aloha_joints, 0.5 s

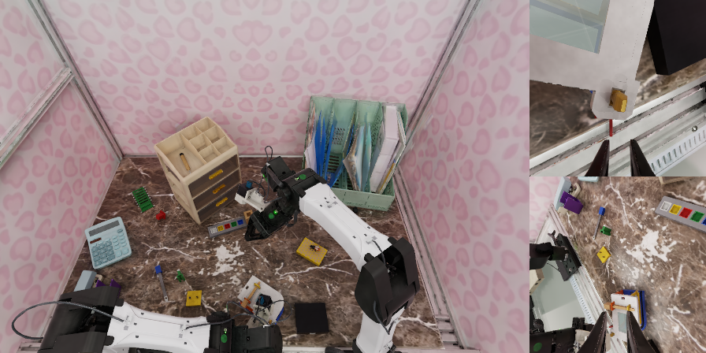R joints 34 103 95 -68 -36 -7, 267 -10 215, -15 61 -78, 67 -52 -53, 22. L joints -87 94 51 -23 -7 -69, 36 -49 50, 14 -38 -91, -31 -89 33, 21. Camera -103 -57 912, 63 2 -77, 1 -100 -1
[-1.521, 1.647, 0.887, -0.400, -0.126, -1.208, 0.22, 0.597, 1.796, 1.666, -1.179, -0.627, -0.124, 0.23]

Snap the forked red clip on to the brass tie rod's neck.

[-1.506, 1.710, 0.861, -0.332, -0.118, -1.187, 0.23, 0.597, 1.796, 1.666, -1.179, -0.627, -0.124, 0.23]
